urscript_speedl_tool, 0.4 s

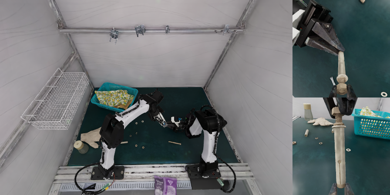R 151 823 433, -99 9 13, 12 -8 99, 10. L 99 736 431, 41 91 5, -78 38 -49, 13. Camera 882, 0 76 65, 100 -1 0

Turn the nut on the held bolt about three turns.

speedl(in_tool([0.004, -0.004, 0.002, 0.01, 0.02, -0.02]), a=5) # right
rq_move(255) # right
speedl(in_tool([-0.003, 0.000, -0.002, 0.00, 0.02, 0.08]), a=5) # left
rq_move(185) # left
